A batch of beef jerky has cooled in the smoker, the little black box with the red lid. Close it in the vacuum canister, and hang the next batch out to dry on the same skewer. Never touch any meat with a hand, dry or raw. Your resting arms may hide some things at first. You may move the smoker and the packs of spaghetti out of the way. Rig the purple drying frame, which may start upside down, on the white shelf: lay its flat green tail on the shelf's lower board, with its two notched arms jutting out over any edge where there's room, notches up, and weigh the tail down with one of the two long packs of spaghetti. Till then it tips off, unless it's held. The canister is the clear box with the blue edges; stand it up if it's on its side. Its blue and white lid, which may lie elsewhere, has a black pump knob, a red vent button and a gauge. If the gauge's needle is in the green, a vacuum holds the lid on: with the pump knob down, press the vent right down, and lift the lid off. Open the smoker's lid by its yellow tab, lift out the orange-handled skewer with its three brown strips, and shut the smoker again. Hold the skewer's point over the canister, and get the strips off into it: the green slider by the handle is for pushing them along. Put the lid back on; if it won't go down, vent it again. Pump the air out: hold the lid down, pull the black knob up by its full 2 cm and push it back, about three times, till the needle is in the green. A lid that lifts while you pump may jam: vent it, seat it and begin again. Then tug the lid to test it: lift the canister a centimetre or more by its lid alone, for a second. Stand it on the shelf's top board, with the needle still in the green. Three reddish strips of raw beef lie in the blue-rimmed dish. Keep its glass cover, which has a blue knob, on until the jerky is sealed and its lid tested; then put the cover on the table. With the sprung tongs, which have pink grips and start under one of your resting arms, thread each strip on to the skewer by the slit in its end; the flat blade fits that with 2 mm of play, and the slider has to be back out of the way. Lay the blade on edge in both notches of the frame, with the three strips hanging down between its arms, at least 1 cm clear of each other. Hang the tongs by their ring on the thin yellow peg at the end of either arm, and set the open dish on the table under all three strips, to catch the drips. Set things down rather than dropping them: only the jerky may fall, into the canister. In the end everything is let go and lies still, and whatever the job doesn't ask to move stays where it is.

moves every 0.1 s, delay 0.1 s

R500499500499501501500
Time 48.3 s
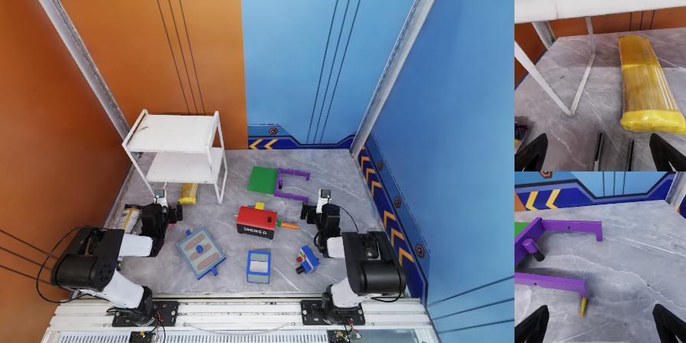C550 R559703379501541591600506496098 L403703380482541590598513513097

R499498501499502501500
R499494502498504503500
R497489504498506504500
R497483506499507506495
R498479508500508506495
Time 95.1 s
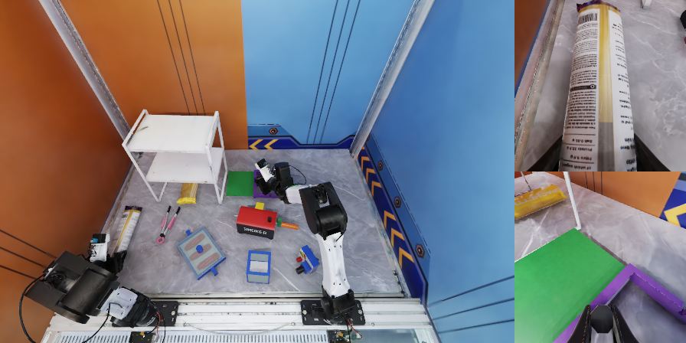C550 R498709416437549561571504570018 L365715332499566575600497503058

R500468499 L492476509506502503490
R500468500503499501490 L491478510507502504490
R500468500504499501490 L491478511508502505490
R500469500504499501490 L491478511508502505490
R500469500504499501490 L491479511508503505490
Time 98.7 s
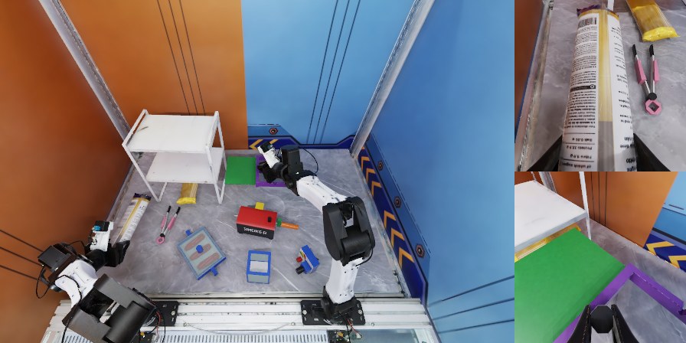C550 R501673407438546563572501570018 L377695335507564577599502489058

R495485507495503497490 L527483488491506502490
R495497508494503497490 L528481488493506502490
R498515504492503497490 L530478490496506500490
R501528501490504496490 L531476492499507499490
R503532498489504496490 L522484493498504498490
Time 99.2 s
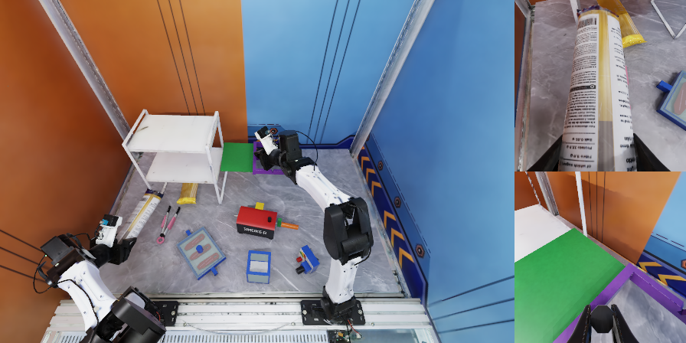C550 R498660411438543566572498570018 L388685334514565575597505478058

R503527498491503497490 L523482497500503495490
R502523499492503498490 L527478502501503493490
R502521499493503498490 L523480503502502494490
R502520499493502498490 L520480505502500495490
R501515498495502498490 L515483506500498496490
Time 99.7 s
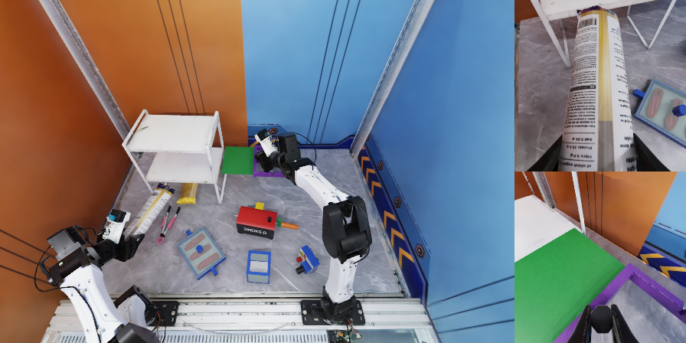C550 R499664411440548564573500568018 L398677335522562575595503470058

R501508498497501499490 L512484509498496498490
R500503499 L509483512499496501490
L503484516499493504490
L499484519500490505490
L497484523501489506490
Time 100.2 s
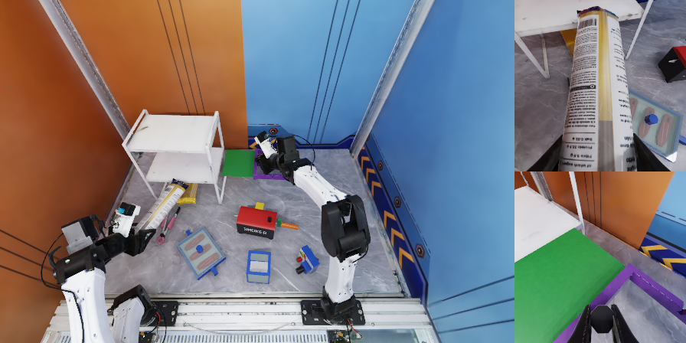C550 R499667410442551563574502567018 L409673337532562572593494464058

L495482526503488507490
L493481531504488508490
L492479535506487508490
L493477539508487508490
L494475542510487509490
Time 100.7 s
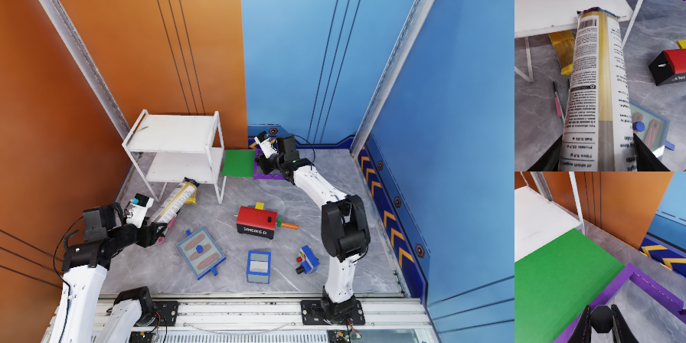C550 R499667410442551563574502567018 L417672342534566567592490462058

L497473547511487509490
L497472550512487508490
L493475546512486508490
L488479543512485508490
L487478538513485508490
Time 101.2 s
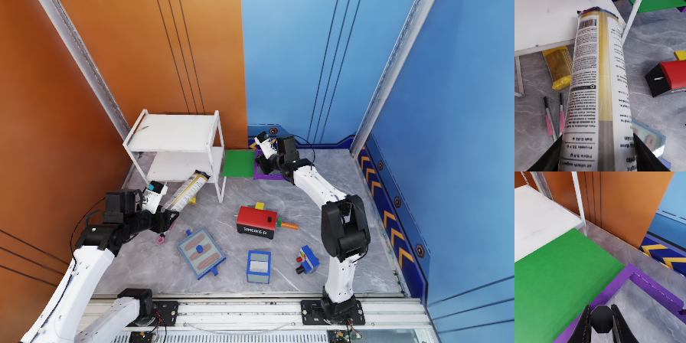C550 R499668410442551563574502567018 L425670352535568565592490461058

R500498500 L488477536512486508490
R500498500 L487477534512487507490
R500498500 L486478532512487507490
R500498500 L485478530513487507490
R500498500 L486478529513488507490
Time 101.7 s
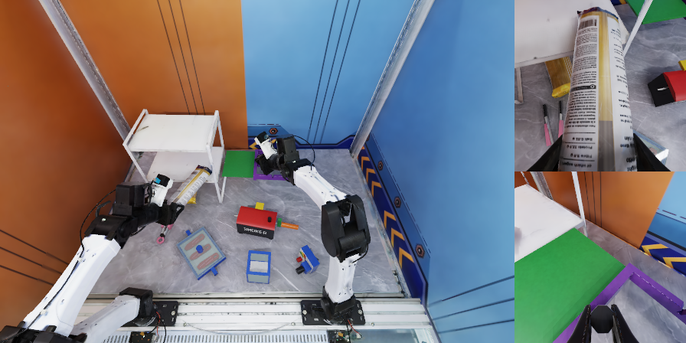C550 R499668410442551563574502567018 L428670357533568566593491463058

R500498500 L486478528512488507490
R500497500 L486477529512489507490
R500497501 L485478527512489507490
R500497501 L483478524513489507490
R500497501 L482478522513489507490
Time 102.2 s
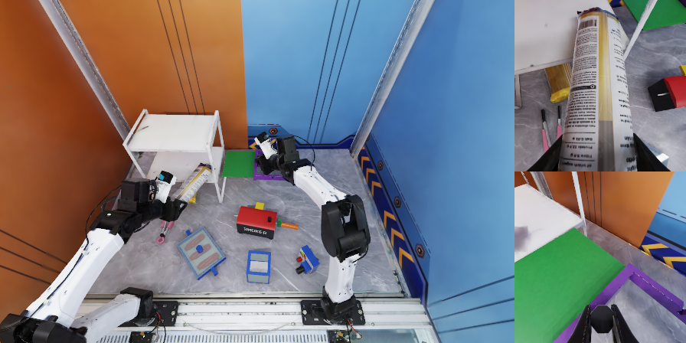C550 R499668410442551563574502567018 L430670360532568566593491464058

R500497500 L481478521513489507490
R500497500 L481478521513489507490
R500497500 L482478521513489507490
R500498500 L482479520512489507490
R500498500 L484479519512490506490
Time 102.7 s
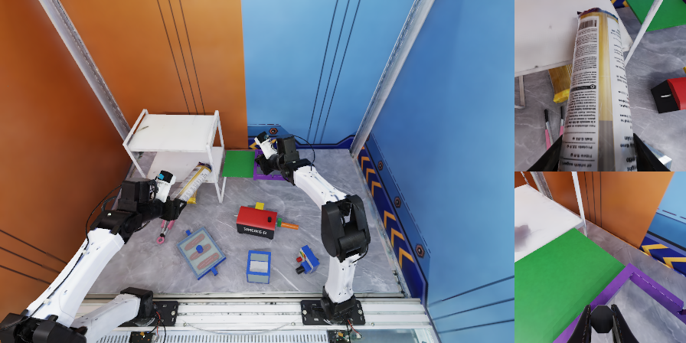C550 R499668410442551563574502567018 L429669361530568567594493466058

R500498500 L487481516510492505490
R499498500 L490486512508494504490
L492492508505496503490
L495497504502497502490
L497500501
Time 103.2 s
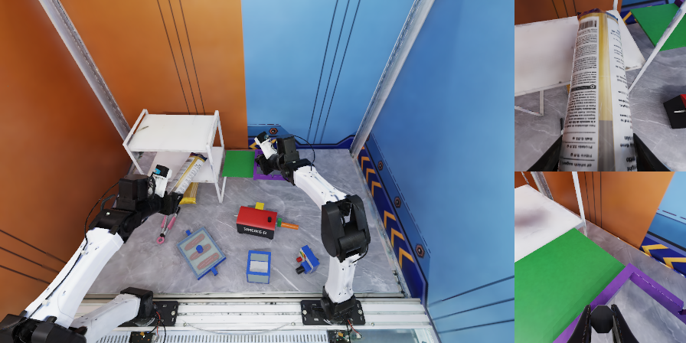C550 R499668410442551563574502567018 L426664365522562575596500472058

hold
hold
hold
hold
hold
